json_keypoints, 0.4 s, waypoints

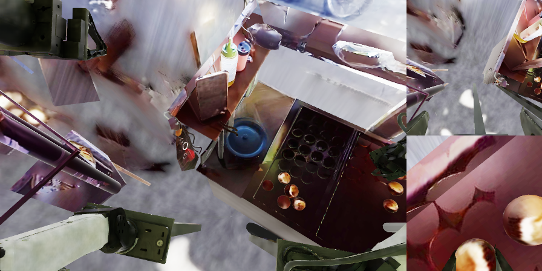R 353 -508 15, 21 -34 -92, -86 -50 -2, 34. L 274 273 581, 45 -2 -90, 1 -100 3, 92. Camera 61 4 829, 36 15 -92, 17 -98 -9
{"right": {"points": [327.3, -467.5, 125.0, 376.1, -494.4, 15.4, 329.7, -521.4, 14.5]}, "left": {"points": [220.1, 275.5, 688.9, 274.0, 216.7, 583.2, 273.1, 328.4, 579.7]}}

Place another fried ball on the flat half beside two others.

{"right": {"points": [328.4, -467.9, 125.3, 386.1, -490.0, 16.1, 322.8, -527.0, 14.8]}, "left": {"points": [220.2, 275.5, 689.1, 274.2, 216.7, 583.4, 273.3, 328.5, 580.0]}}
